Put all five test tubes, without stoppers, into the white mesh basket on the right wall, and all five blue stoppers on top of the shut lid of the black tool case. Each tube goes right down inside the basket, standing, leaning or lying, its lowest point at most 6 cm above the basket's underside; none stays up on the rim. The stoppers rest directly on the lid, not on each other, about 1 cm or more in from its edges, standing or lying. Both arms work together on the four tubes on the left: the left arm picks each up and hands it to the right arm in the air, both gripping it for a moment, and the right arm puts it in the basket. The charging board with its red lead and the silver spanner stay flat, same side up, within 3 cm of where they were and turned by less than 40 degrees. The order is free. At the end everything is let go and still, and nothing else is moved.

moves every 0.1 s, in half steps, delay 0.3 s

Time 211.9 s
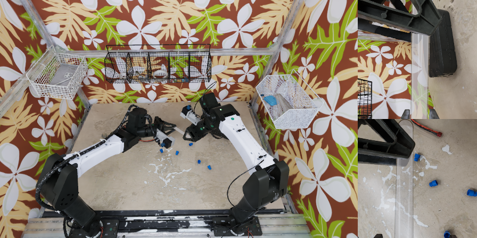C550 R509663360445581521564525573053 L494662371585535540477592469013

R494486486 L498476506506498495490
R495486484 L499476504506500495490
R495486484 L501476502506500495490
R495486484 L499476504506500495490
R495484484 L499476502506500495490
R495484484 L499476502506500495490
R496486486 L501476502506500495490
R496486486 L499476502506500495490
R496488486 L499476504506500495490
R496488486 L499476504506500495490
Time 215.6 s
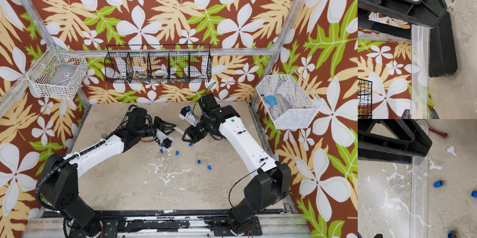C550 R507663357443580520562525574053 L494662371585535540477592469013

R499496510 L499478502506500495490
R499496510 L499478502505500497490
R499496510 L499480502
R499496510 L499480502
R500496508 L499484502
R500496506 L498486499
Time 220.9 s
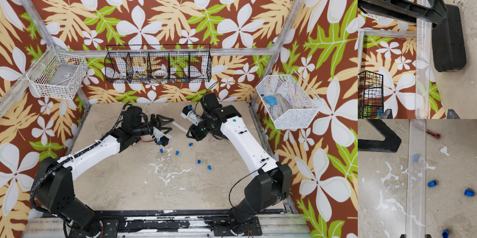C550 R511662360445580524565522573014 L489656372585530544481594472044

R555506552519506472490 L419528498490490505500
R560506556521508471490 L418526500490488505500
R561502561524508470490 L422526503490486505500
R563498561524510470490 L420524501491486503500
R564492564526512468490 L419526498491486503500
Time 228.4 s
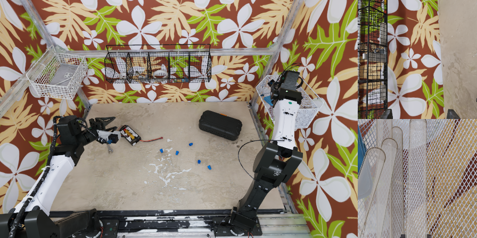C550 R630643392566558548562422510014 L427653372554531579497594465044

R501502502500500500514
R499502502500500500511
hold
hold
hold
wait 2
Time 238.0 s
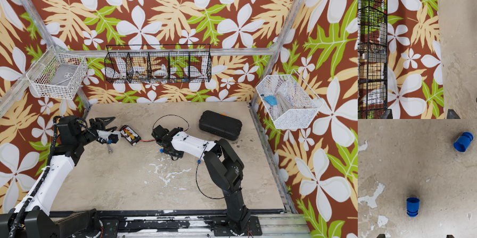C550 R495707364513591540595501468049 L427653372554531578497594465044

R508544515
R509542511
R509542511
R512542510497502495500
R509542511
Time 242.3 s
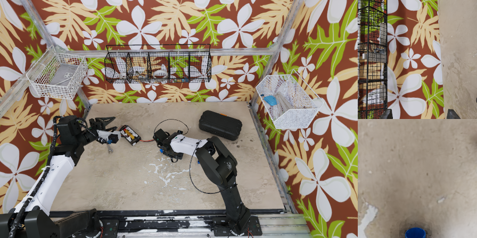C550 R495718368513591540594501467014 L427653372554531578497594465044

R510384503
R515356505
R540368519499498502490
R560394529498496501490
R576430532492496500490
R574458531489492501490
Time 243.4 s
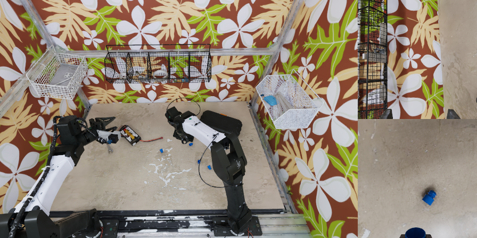C550 R511697381516592536594497466014 L427653372554531578497594465044

R549464538503486511490
R536464532505490512490
R536462532505488512490
R541464531505486512490
R548464536507484512490
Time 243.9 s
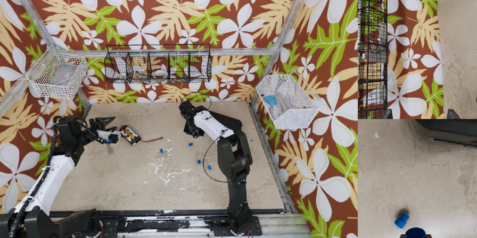C550 R524697387515593532595496469014 L427653372554531578497594465044

R536470526505488510490
R540468527508488509490
R541466529510486509490
R550464534511486512490
R537466528511488512490
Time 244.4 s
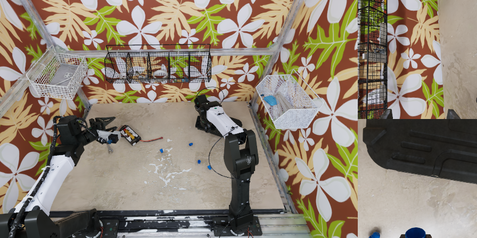C550 R537695392513594531596497472014 L427653372554531578497594465044

R543464530512488510490
R544464528512486508490
R553460531514484509490
R536466526514488509490
R543466524514488509490
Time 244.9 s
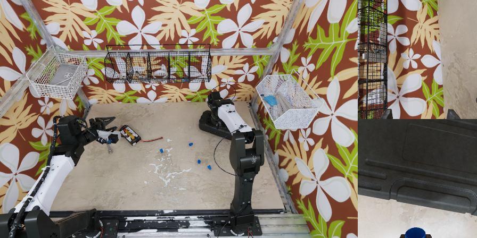C550 R550694396510594532597498475014 L427653372554531578497594465044

R545464524515486507490
R557462526515484507490
R541462523515486507490
R545472522515486505490
R544484520515486505490
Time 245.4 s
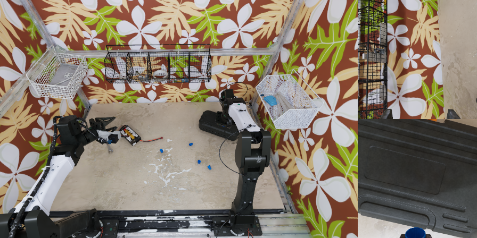C550 R563692398508594534598499479014 L427653372554531578497594465044

R536486519515486505490
R526506516513488504490
R515522511511490504490
R501526511509492505490
R491520514511494505490
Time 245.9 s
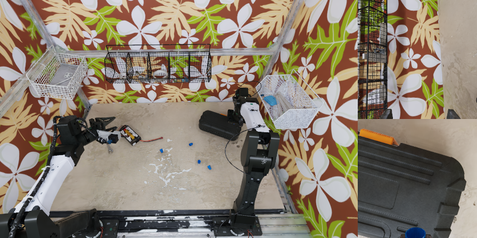C550 R576690400508592538598498482014 L427653372554531578497594465044

R490512518513494506490
R489516515511496505490
R488506513509496505490
R488504513509498505490
R488508513509498505490
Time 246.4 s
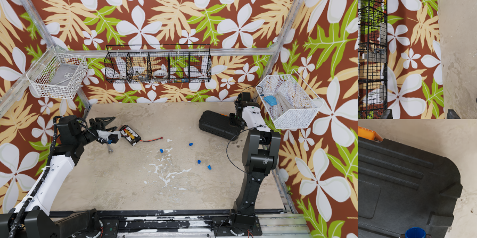C550 R579697400509592538599497484014 L427653372554531578497594465044

R489514509506498506490
R487514509506498506490
R486514510506498506490
R487510509506498506490
R487506509505498506490
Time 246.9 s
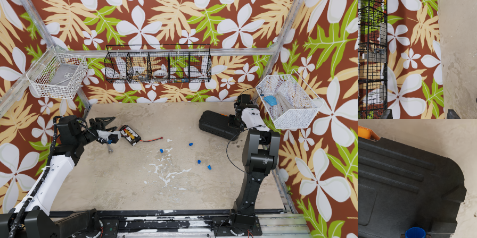C550 R579699400509591540599497484014 L427653372554531578497594465044

R487502509505498506490
R487502509505498506490
R487502509505498506490
R487502509505498506490
R487502509505498506490
R487502509505498506490
R489502507505498506490
R491502503
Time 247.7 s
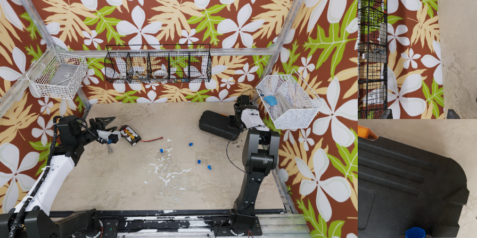C550 R579701400509591540599497484014 L427653372554531578497594465044

R491502501
R492502498
R492502498
R495502496
R495502496
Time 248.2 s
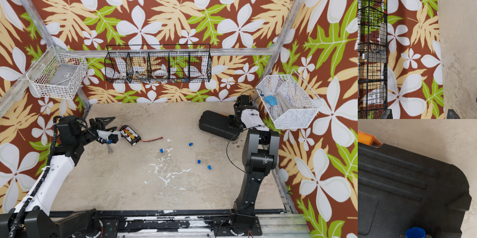C550 R579701402508590542599499485014 L427653372554531578497594465044

R495502496
R493502496
R495502496
R495502496
R495502496
R495502496499500502517
R495502494499500502517
R495502494499500502514
R497500497
R499500496
R499500496
R499464496
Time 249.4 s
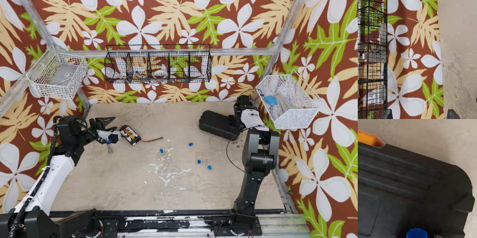C550 R578701402507590543599500485029 L427653372554531578497594465044

R497428495
R478396483499496502520
R461376471502490501520
R439408446498484501510
R421428430499480502500
R416448426502476501500
R442466443502482501500
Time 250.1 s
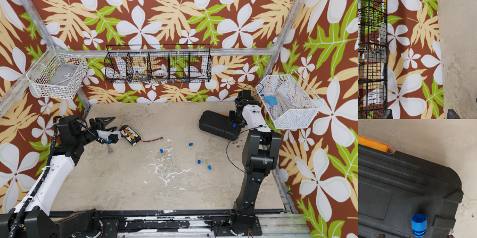C550 R577691401506591542599500486049 L427653372554531578497594465044

R449474449504482501500
R449478447506482502500
R435480434506478502500
R448466457510482501500
R452466460514482502500
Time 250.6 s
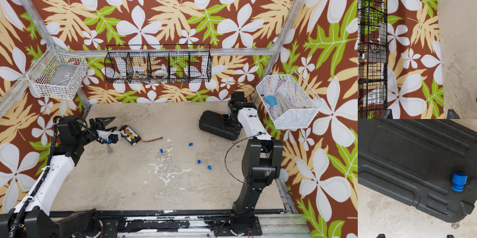C550 R565688390501592539600500497049 L427653372554531578497594465044

R453474454512482502500
R445486435510478501500
R455478457510482501500
R459480458512482502500
R460486452512480502500
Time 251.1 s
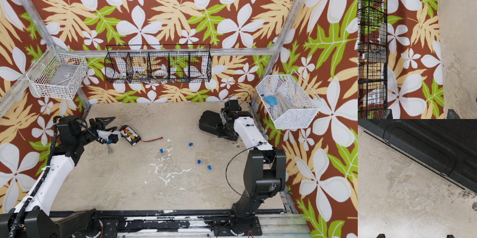C550 R555689377496592538600501508049 L427653372554531578497594465044

R454498432510476503500
R464488453510482503500
R467488456511482504500
R465496451511482504500
R460508431510478503500
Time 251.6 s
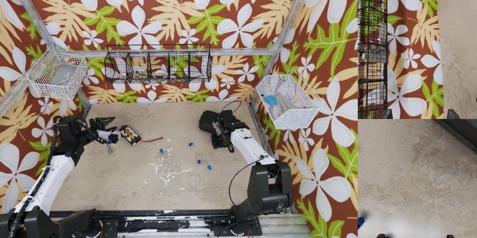C550 R547692365491593537598501520049 L427653372554531578497594465044

R469498451510482503500
R473502458511482504500
R474512456511482504500
R469526438507478504500
R473538452510482503500
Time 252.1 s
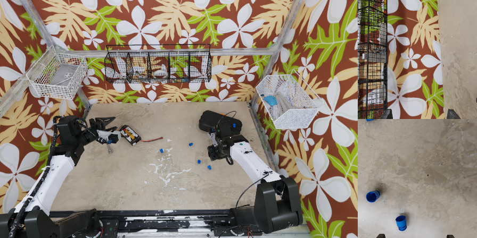C550 R542696354487592537595502530049 L427653372554531578497594465044

R480544477511486504500
R485540495511492504500
R488530511512496502500
R487522521514496502500
R491522522512498502500
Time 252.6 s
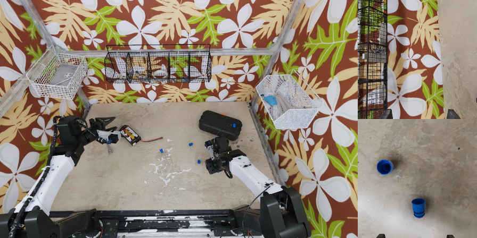C550 R539707342484593534592502538049 L427653372554531578497594465044

R494512519510500501500
R494506519508500500500
R495504517508500500500
R498508514506500500500
R499508510506500500500
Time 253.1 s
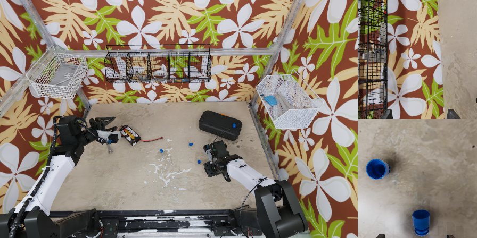C550 R538714343483592536592502539049 L427653372554531578497594465044

R499508510506502500500
R499508510506502500500
R499506510506502500500
R499500510
R500496508
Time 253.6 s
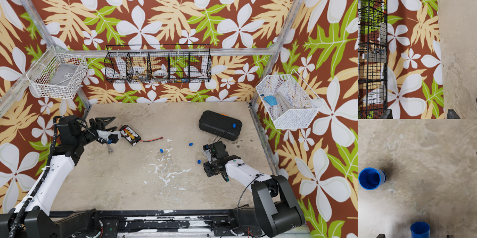C550 R538717345483591537592502539049 L427653372554531578497594465044

R500494506
R501496504
R501496502
R501496502
R501496502
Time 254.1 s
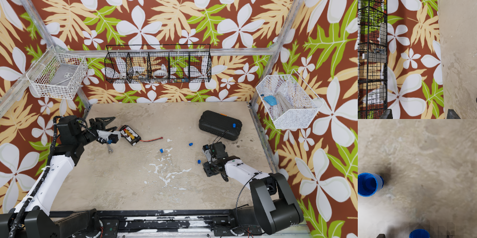C550 R538718346482591538592501539049 L427653372554531578497594465044

R501494502
R501494502
R501494502
R501494502
R501494502
R501494502
R501494502502500499460
R501494502502500499460
R499494502502500499470
R499494502502500499486
R499494502502500499486
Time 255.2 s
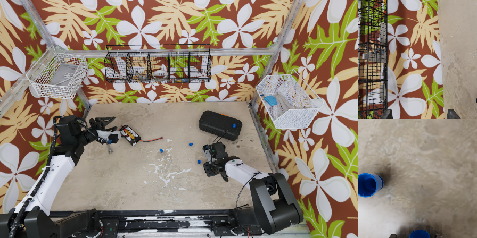C550 R538718346482591538592501539022 L427653372554531578497594465044

R499494502502500499486
R499458502
R502422501
R502378507
R503354511504502501490
R514370529496510499490
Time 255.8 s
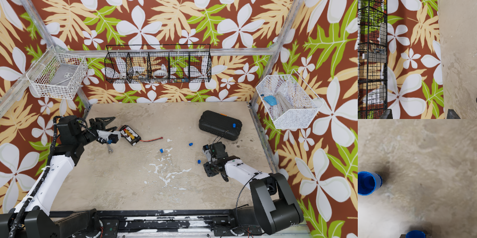C550 R538717345483591538592501539014 L427653372554531578497594465044

R524394543490516497490
R534434554487520496490
R535460557487520496490
R535474557489520496490
R526480537492514498490
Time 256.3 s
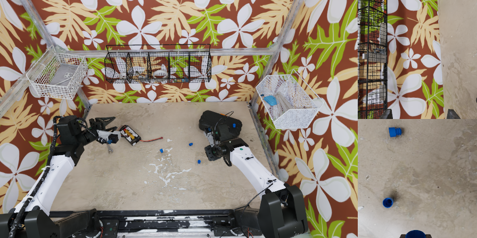C550 R538691356483588544594500535014 L427653372554531578497594465044

R528476544497516497490
R532474552499518498490
R537470572501520498490
R530478553501516498490
R532482552499516498490
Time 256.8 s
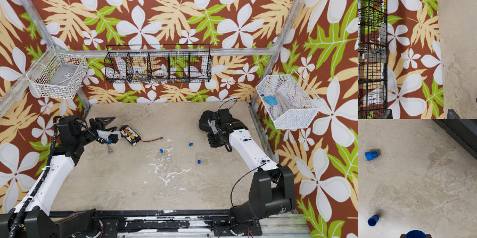C550 R543687367489590541597500526014 L427653372554531578497594465044

R538484554498518499490
R547480571498520499490
R539486550501516498490
R540490546499516498490
R544494549499516498490
